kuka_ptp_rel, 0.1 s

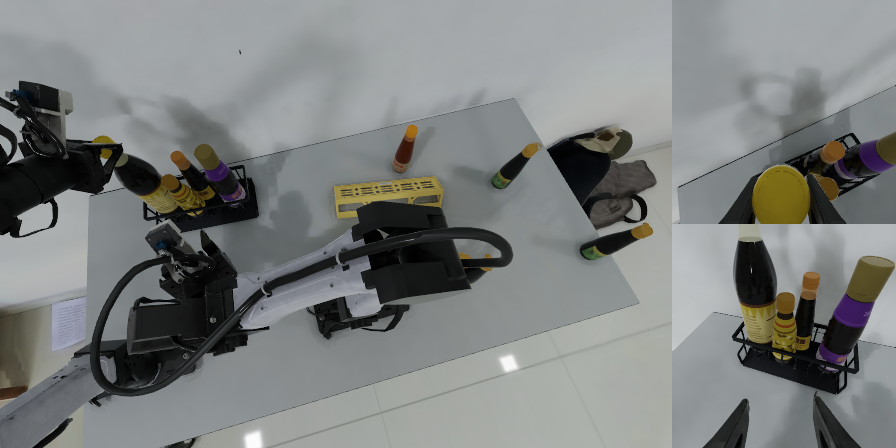R joints 87 74 43 -20 63 47, 168 44 188, 91 23 -35, 25 -97 2, 45. L joints -11 64 63 -35 13 9, 332 130 281, 74 -36 -57, -44 -90 0, 32. Camera -66 -165 715, 36 -9 -93, -26 -97 -1

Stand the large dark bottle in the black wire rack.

R: GRIP(45.2)
L: PTP_REL {A1 -0.04, A2 -0.06, A3 -0.35, A4 0.28, A5 0.00, A6 -0.04}
L: GRIP(0.0)
